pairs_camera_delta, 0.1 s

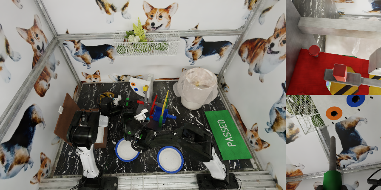R -84 43 785, -14 -82 56, -27 58 77, 18. L -67 68 947, 85 -25 47, 16 -71 -68, 43. Camera 894, -1 -63 -77

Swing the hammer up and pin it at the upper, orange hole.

R: position x=-1 y=+1 z=+2 rotation rx=-0.2 ry=+0.3 rz=-0.3 grip=-18 | L: position x=+16 y=-13 z=+4 rotation rx=+4.2 ry=+2.5 rz=-2.9 grip=+1
